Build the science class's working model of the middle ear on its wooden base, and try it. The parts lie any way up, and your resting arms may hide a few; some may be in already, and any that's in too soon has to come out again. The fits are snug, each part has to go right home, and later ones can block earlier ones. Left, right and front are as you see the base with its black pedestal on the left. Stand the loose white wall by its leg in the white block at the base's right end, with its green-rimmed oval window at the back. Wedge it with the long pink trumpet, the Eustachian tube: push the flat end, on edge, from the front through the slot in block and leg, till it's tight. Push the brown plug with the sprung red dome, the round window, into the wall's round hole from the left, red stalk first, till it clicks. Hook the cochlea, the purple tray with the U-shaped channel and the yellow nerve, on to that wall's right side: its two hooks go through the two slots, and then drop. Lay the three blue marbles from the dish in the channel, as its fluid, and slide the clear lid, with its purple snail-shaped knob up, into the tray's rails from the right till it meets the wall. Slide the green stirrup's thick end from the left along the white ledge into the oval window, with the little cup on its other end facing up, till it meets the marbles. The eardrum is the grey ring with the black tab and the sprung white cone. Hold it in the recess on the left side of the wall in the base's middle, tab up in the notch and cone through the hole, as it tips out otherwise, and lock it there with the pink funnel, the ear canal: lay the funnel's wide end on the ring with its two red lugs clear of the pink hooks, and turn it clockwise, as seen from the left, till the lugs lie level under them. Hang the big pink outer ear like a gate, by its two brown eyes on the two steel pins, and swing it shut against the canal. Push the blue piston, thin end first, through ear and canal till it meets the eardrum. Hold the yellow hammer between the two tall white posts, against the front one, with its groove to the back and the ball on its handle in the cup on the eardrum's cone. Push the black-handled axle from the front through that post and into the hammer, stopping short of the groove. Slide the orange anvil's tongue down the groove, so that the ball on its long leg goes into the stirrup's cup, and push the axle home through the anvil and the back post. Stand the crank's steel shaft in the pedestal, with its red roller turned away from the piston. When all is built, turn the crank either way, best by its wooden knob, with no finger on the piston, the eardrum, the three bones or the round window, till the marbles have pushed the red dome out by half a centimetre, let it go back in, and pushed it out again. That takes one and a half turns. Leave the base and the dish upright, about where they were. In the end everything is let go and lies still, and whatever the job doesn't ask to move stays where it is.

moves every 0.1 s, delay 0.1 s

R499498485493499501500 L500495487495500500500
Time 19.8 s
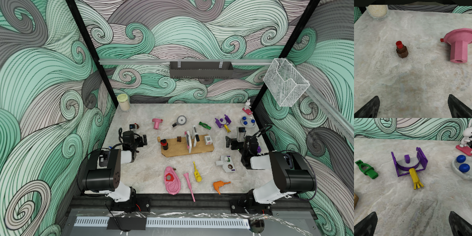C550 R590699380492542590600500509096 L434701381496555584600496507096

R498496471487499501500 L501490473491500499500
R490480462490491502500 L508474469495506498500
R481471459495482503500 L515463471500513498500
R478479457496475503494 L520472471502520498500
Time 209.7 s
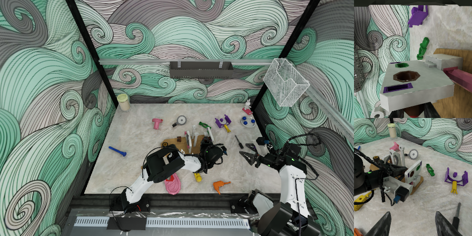C550 R583668341435536567571500570059 L543693372510525596503597474027

L489502503
L489502503
L489502503
L490502502
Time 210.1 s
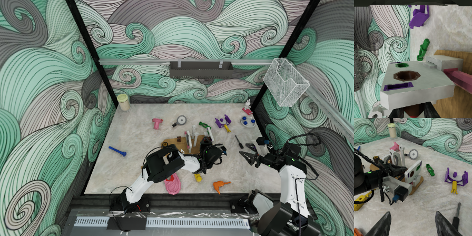C550 R583668341435536567571500570059 L543693372512524596505597475027

L490502502
L490501502
L489501503500498503490
L491501501500499503490
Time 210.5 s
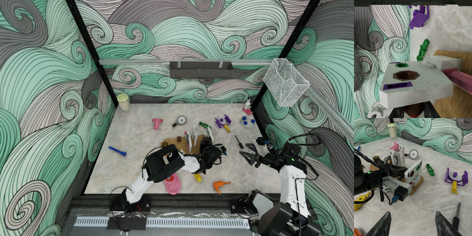C550 R583668341435536567571500570059 L543694371513525596505597474027

L491499502500498503490
L491497502500497502490
L493495503501497501490
L494494502
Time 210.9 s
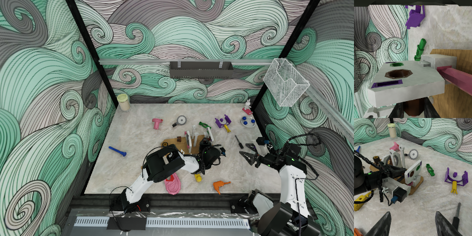C550 R583668341435536567571500570059 L542695371513526596503596474027

L495495501
L496496501
L497497501
hold
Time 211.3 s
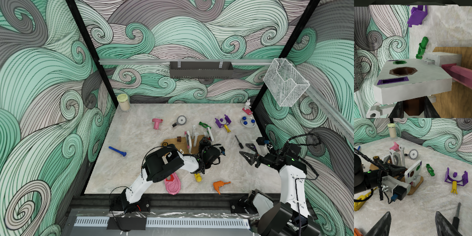C550 R583668341435536567571500570059 L541694372512525596504597474027

hold
hold
hold
hold
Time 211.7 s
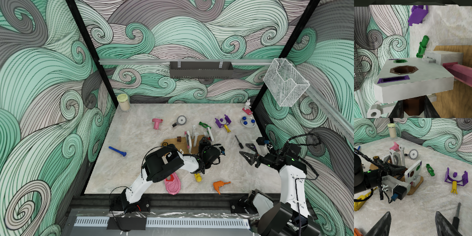C550 R583668341435536567571500570059 L541694372511525596503597475027

L501500500
L501501499
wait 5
L498501499
L494501498
L493499497
L493496496
L496492496500502498490
L497491495
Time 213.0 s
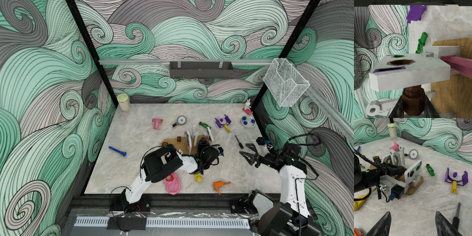C550 R583668341435536567571500570059 L538694371511526596502597474027

L500492495
L503495496
L505500497
L506502498
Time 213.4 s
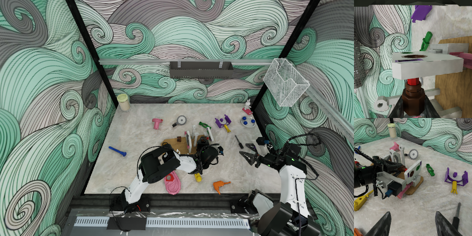C550 R583668341435536567571500570059 L538691370511525596504597475027

L506503498
L505502498
L505502499
L505502499
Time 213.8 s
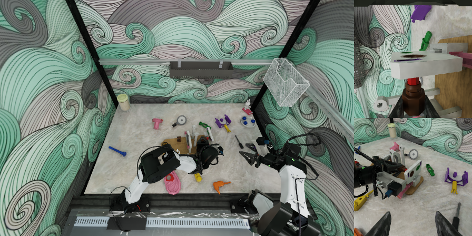C550 R583668341435536567571500570059 L538691370511525596503597474027

L505502499
L505502499
L505502499
L504503499
L502504499
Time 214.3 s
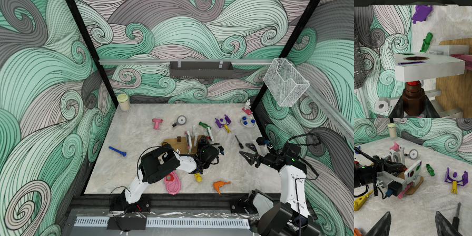C550 R583668341435536567571500570059 L539690370512525596504597475027

L501505499
L500505500
L500505500
L500505500
L500504500
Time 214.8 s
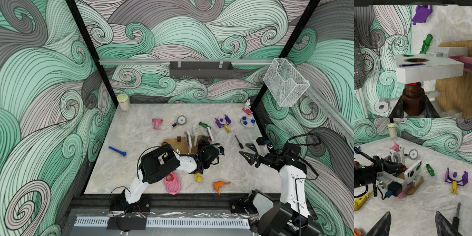C550 R583668341435536567571500570059 L539690370512525596504597474027

L500503500
hold
hold
hold
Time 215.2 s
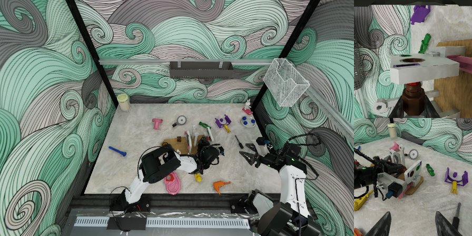C550 R583668341435536567571500570059 L539691370512525596504596474027

L501500499
L502500499
L503500499
L503500500
L503500501
L503500501
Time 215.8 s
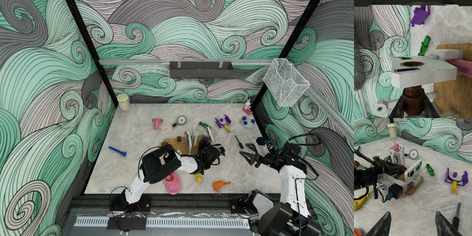C550 R583668341435536567571500570059 L540691370513525596504596474027

L503500501
L503500501
L503500501
L502500501
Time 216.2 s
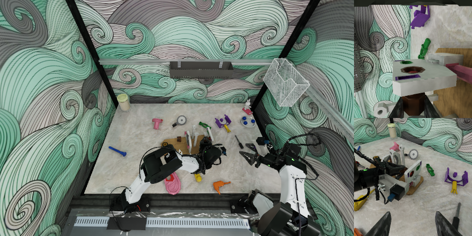C550 R583668341435536567571500570059 L542691370513525596504596474027

hold
hold
L498501500
L498500500
